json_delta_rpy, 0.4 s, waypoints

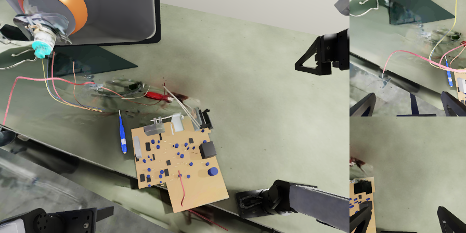R 275 -352 299, 46 2 -89, 2 -100 -1, 92. L 275 350 298, 46 -1 -89, -2 -100 1, 92. Camera 58 2 549, 42 -9 -90, -11 -99 5

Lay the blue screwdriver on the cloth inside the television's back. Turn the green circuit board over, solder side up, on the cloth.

{"right": {"position": {"x": 4.6, "y": 24.0, "z": -21.6}, "rotation": {"roll": 0.2, "pitch": 4.9, "yaw": 1.1}}, "left": {"position": {"x": -7.3, "y": -14.5, "z": -30.6}, "rotation": {"roll": -1.3, "pitch": 0.5, "yaw": 3.6}, "grip": 0.90}}
